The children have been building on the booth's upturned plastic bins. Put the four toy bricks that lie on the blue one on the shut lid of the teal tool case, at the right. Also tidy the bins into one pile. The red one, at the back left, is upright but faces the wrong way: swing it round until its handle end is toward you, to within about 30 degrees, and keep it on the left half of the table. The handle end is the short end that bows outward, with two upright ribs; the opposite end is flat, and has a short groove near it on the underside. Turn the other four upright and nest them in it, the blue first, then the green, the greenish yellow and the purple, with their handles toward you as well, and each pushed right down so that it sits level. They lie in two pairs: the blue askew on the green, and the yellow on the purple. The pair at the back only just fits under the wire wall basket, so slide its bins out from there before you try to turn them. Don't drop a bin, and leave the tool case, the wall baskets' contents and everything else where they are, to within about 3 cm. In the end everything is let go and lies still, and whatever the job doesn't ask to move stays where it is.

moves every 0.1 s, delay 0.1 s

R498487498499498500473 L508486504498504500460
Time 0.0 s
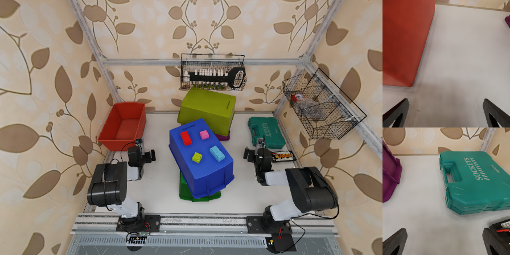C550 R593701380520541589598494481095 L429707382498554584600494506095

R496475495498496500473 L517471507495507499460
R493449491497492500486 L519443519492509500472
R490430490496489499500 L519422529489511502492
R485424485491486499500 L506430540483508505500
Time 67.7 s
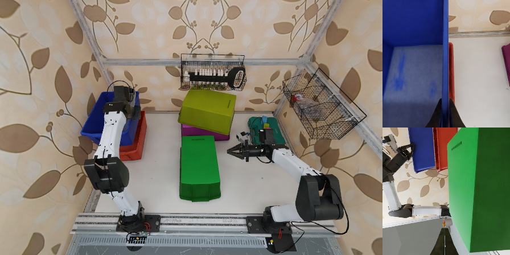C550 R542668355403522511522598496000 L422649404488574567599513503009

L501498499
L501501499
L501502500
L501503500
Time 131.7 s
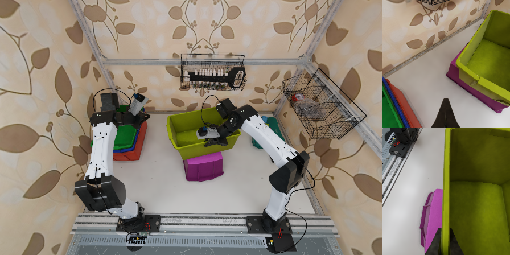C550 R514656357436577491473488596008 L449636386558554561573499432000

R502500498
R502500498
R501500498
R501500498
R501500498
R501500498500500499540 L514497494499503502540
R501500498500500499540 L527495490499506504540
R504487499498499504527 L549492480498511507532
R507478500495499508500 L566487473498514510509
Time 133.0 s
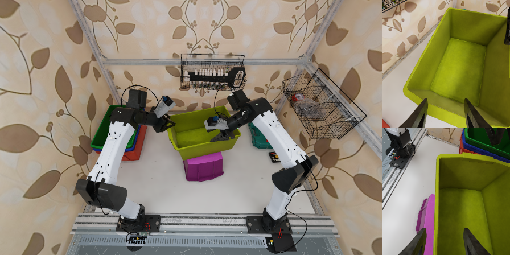C550 R520639359424565497479480596046 L480634374566562543552504414047

R567507505482533504500 L564517471497510515500
R571507511485539502500 L561524473497509515500
R571506516488541501500 L553525477498507514500
R573511521488543500500 L547520482500506512500
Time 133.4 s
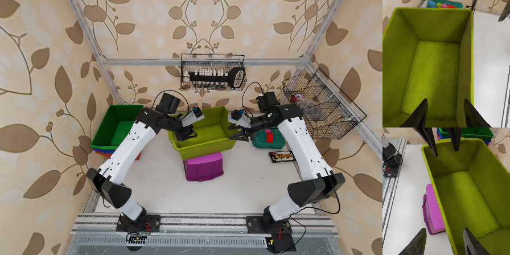C550 R542637360423562516513491599046 L505640361564572526532506406047

R568517522488540499500 L533513489502503509500
R563518520488537498500 L524508492503501507500
R549516517490529498500 L511501498503499504500
R538514513492523499500 L504495502504497502500
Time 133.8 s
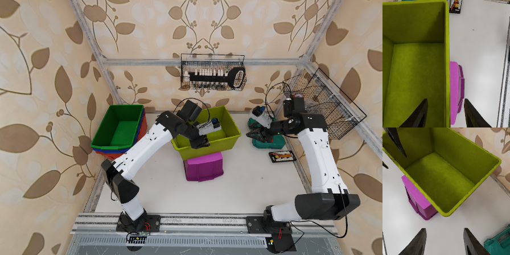C550 R564639364436565541552498585046 L517648356559579519524506403047

R523512509493514499500 L500492504504497501500
R513511507495508500500 L500491503503498500500
R506509506496504500500 L501491502503498500500
R504508506496503500500 L501491502503498500500
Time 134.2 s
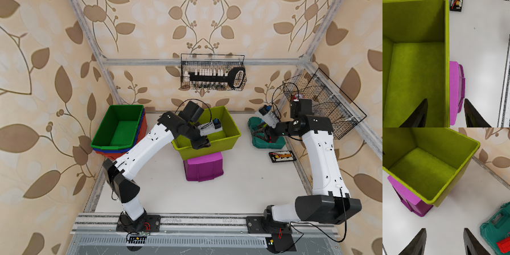C550 R571640365442567547563499578046 L518648356558579521525507403047

R504508505496503500500 L501493501
R504508505496502501500 L500498500
R503507504497501501500
R502507504497501501500 L499502500
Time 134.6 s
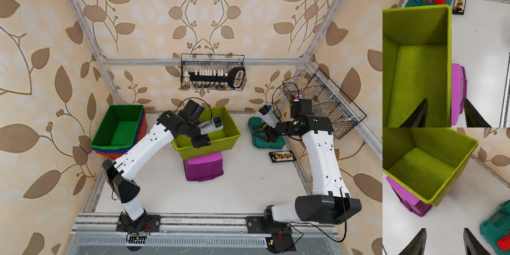C550 R571640365443567548565500576046 L518646356558578524526510404047

R500506503
R500505502
R500502501
hold
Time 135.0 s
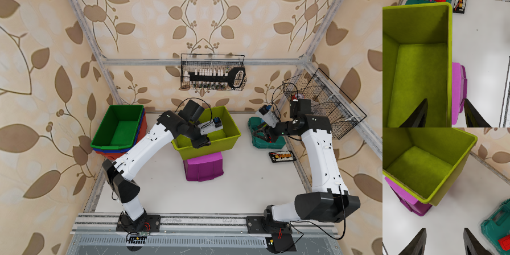C550 R572642366443568547565502576046 L518646356557579524526510404047

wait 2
L501504499
L501507497
L500515498
L499521499
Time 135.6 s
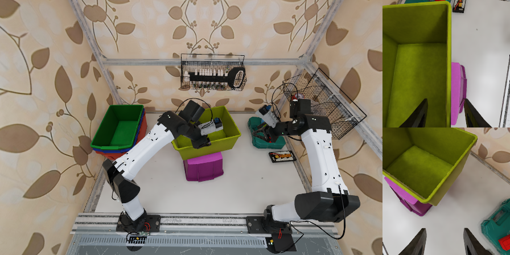C550 R572642366444568547565503576046 L518648356556579523526509404047

L498519501
L498512502504501496500
L498503503505501495500
L498498503506501495500
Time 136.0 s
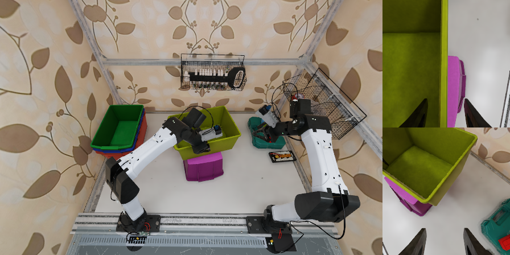C550 R572642366444568547565503576046 L518659355553582519526506404047

L500493502505501495500
L499494501504501496500
L499495500503501497500
L498495499503501497500
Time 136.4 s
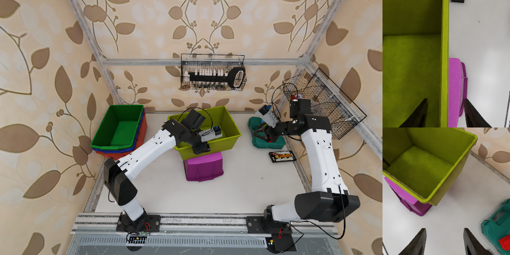C550 R572642366444568547565503576046 L518659356555580522526508404047

L497495498502501498500
L497496498502501498500
L497496498
L498496499
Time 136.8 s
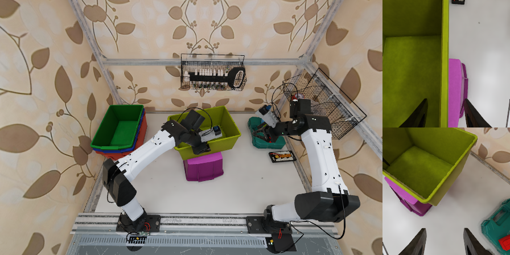C550 R572642366443568547565503576046 L518658356556580522526509404047

L498496500
L499497501
L500498501
hold
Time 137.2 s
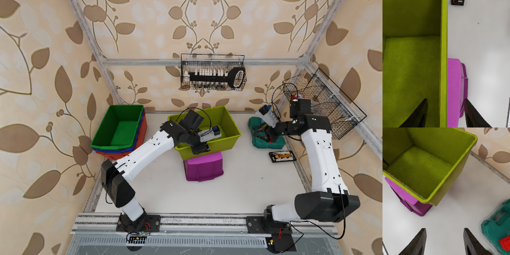C550 R572642366443568547565503576046 L518658356557579523525509404047

hold
hold
L500500500500500500460
L500500500500500500460
L500500500500500500473
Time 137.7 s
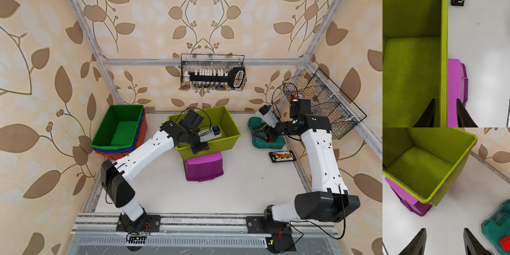C550 R572642366443568547565503576046 L518657356557579523525510404018

L501503499498500500492
L501503499498500500493
L501503499498500500493
L501503499
L501503499
L500488499500499501493
L498474499501499502493
L480455498502492503493
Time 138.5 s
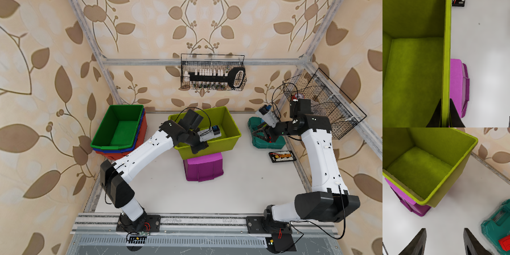C550 R572642366443568547565503576046 L517657356557578524524512404008

L463440498505486503493
L440435501508478502493
L422432506511472500493
L408437517513467500493
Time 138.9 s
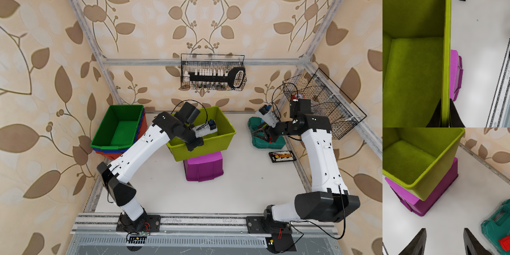C550 R572642366443568547565503576046 L508647353550583522535504407008

L403443525514464501493
L407456538514465502493
L412468547513466503493
L418478554512468503493
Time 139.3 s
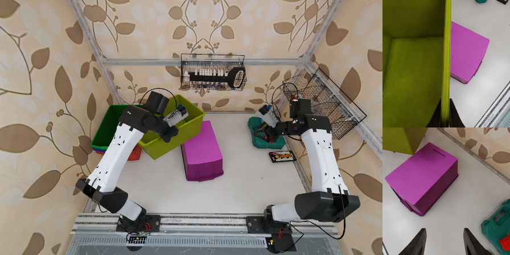C550 R572642366443568547565503576046 L479636360538583540567505426008

L422482559512470504493
L425485565512471505493
L425486569512471506493
L424484570513471507493
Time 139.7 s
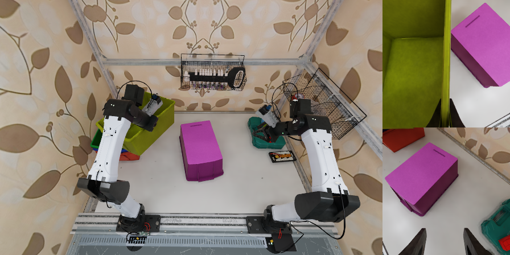C550 R572642366443568547565503576046 L457637373523585548586504450008

L420486568511469508493
L424489560509470509493
L431487553509473509493
L447484537509479509493
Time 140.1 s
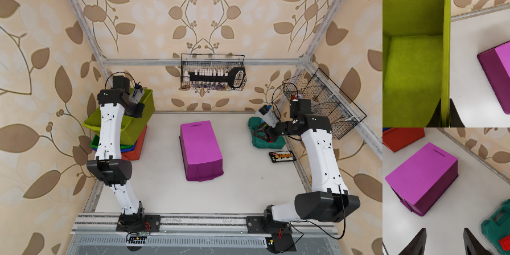C550 R572642366443568547565503576046 L433639396506584554598506480008

L458482526508484509493
L471481515508489509493
L479480510508493510493
L484481506507495510493
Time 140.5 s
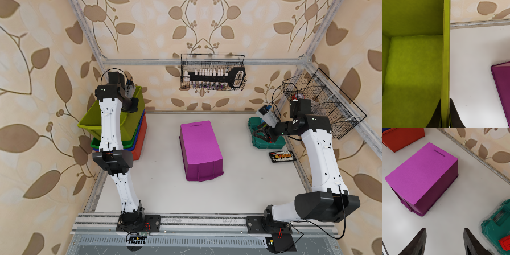C550 R572642366443568547565503576046 L424640403498584554600506494008

L485479506508496510493
L485480506508496510493
L485480507508497510493
L486480507508497510493
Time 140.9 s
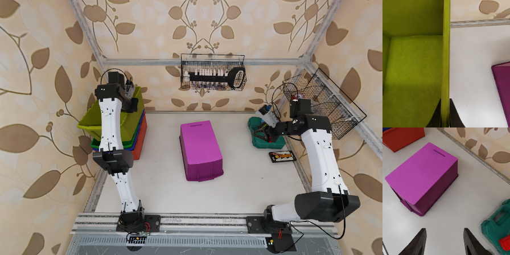C550 R572642366443568547565503576046 L423640403497584554600506496008

L488482507508498509493
L491490506505499507493
L495496503502500504493
L498499500
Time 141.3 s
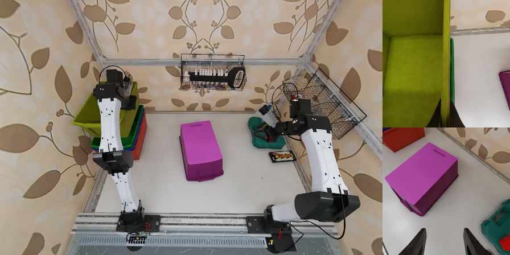C550 R572642366443568547565503576046 L420636405490580559599513499008

hold
hold
hold
L501499499
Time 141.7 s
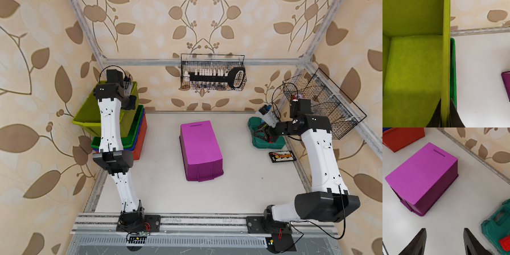C550 R572642366443568547565503576046 L420636405489580559599515498008

L501498499
L501498499
L502500495502499499493
L502502491503498499493
L503502488504497498493
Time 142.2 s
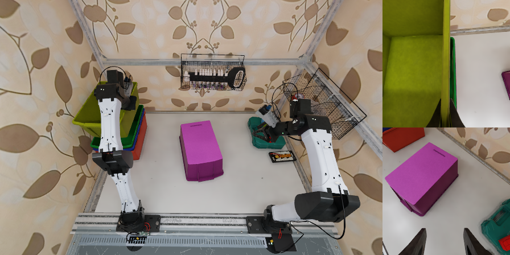C550 R572642366443568547565503576046 L420638404489581558599515498008

L503494489508497498493
L501487496510497499493
L500485501509497499493
L500486505507498499493
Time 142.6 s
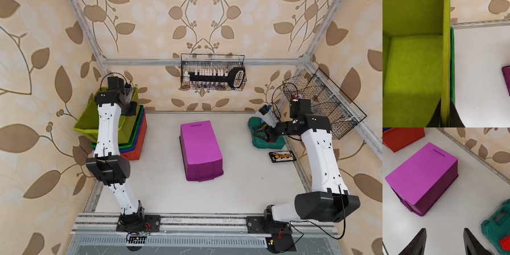C550 R572642366443568547565503576046 L420641400489580559599514499008

L500491504504498499493
L501502502502498499493
L501511501
L500521501
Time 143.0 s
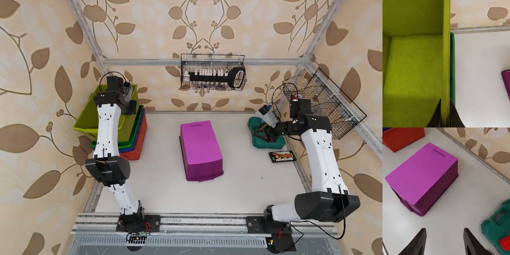C550 R572642366443568547565503576046 L420640401489578561599514500008

L500524500
L500525503502498499493
L500524506504499500493
L499527508504499500493
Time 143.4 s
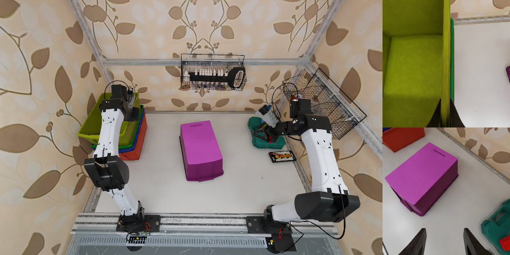C550 R572642366443568547565503576046 L420652400489581558599513500008

L500532508503499500493
L500530507
L500526505
L500518502503498500493
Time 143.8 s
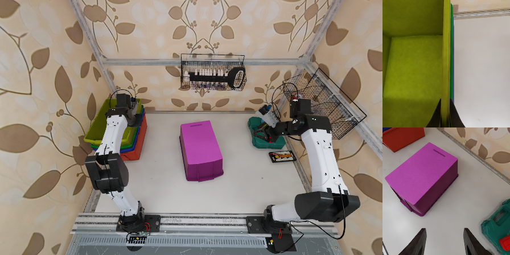C550 R572642366443568547565503576046 L420665402489581558599513500008

L500513500503498500493
L500505499
L500504499
L500505499
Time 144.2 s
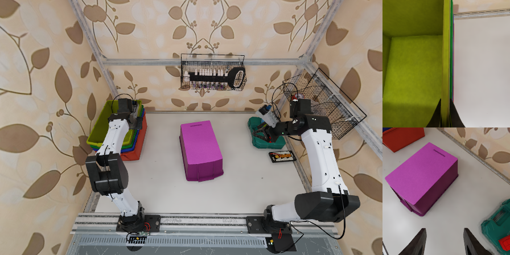C550 R572642366443568547565503576046 L420668402489579560599513501008

L500505499
L500505499
L500505499
L500504499
L500504499
L500504499
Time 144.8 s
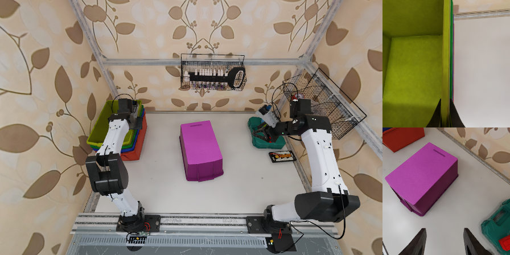C550 R572642366443568547565503576046 L420668402489579561599514501008

L500504499
L499504498
L500504498
L500504499
R496513504501498502460 L500504499498499499535
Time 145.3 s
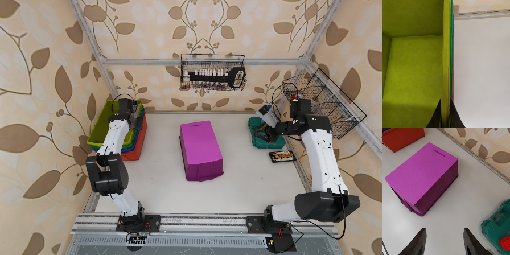C550 R572642366443568547565503576046 L420668402488579561599514501008

R492525509502495504460 L500504499498499499535
R485547516503491507474 L502490494501501499524
R480557522506488509500 L506478488502503497500
R476561527510486511500 L512455481506505496500
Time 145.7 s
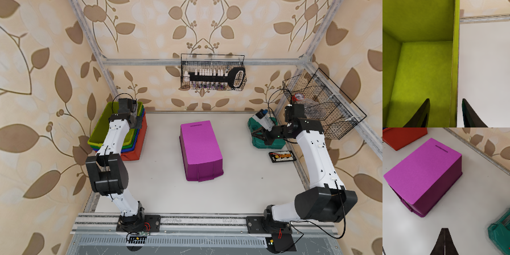C550 R570653368439567542562508578000 L419666403484576563599516505041

R473560531512485512500 L516437476509506494500
R471556531514485512500 L544456472502508483500
R471552530516485512500 L569484469493510472500
R471547527516486512500 L591520466482513462500
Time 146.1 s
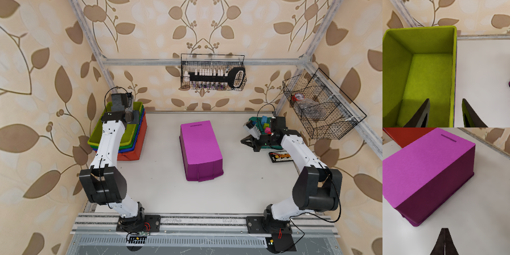C550 R563676375427558535551514585000 L423648399488568573599512505041

R471545525516487512500 L599540464475515456500
R471541521515488511500 L595551463472514453500
R472539518514489510500 L592559461470514451500
R473536516513489510500 L583568462469514449500
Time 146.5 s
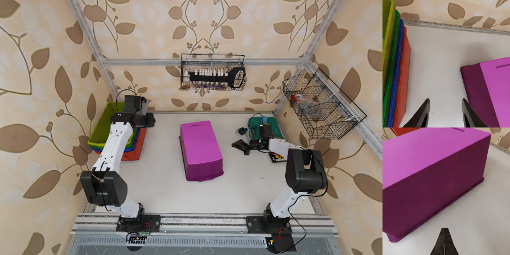C550 R556694381417548530540512591000 L449656392522575562597476494041

R473535514512490510500 L575568467472514448500
R474535511511490510500 L562568474475513449500
R474534509509491510500 L553569480477513451500
R478527506508492508500 L544563484480512455500
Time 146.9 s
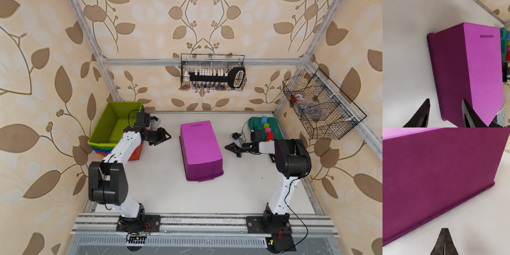C550 R549708386411538526531507595000 L468681382559571538577436499041

R482519506507494507500 L536554486483512458500
R488505506507496505500 L527534489489510465500
R492497505506497504500 L521520491493509470500
R494495502504498503500 L515504491496507478500
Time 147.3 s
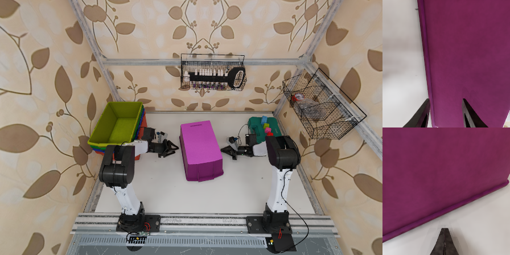C550 R545716388408532523526504596000 L477702379581554523553416508041

R495498499502498502500 L510497492496506484500
R495500498 L506495490495505488500
R495501497 L504499489494505490500
R496502497 L503501488492504492500
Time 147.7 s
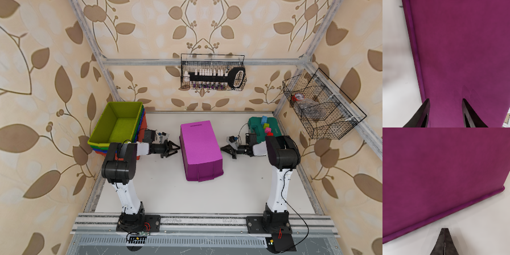C550 R544715389408530524525501597000 L479702380586545523545411504041

R497502497 L503503487492504492500
R499502498 L503503487492504493500
R500502499 L503502489493503495500
R500502499 L503500491495502496500
